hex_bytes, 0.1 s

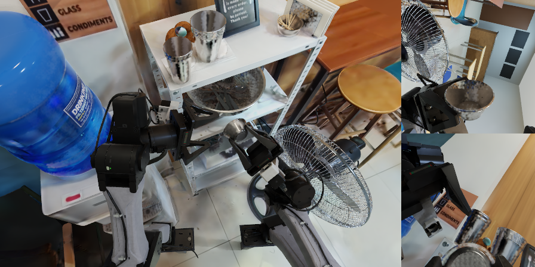R 85 473 261, -69 -66 31, 72 -54 44, 47. L 7 457 269, 89 30 33, 21 -93 30, 91. Camera 458, -2 87 50, 100 2 0

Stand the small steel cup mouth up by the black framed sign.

800800800800800800842800800800800800800000
